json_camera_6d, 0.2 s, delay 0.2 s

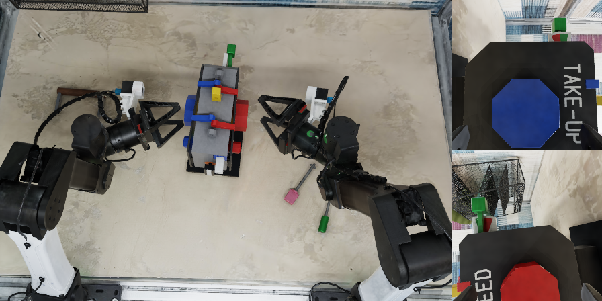R 87 -82 936, -76 -54 35, 11 42 90, 89. L -109 -72 938, 93 -35 12, 1 -30 -95, 90. Camera 1002, 1 -30 -95
{"right": {"position": [0.087, -0.082, 0.936], "rotation": [0.635, -0.728, 0.258, 0.113, 0.418, 0.901], "gripper": 0.089}, "left": {"position": [-0.109, -0.072, 0.938], "rotation": [-0.375, -0.886, 0.273, 0.012, -0.299, -0.954], "gripper": 0.090}}

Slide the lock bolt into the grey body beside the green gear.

{"right": {"position": [0.107, -0.069, 0.988], "rotation": [0.711, -0.650, 0.268, 0.364, 0.667, 0.651], "gripper": 0.090}, "left": {"position": [-0.109, -0.072, 0.939], "rotation": [-0.375, -0.886, 0.272, 0.011, -0.298, -0.955], "gripper": 0.091}}
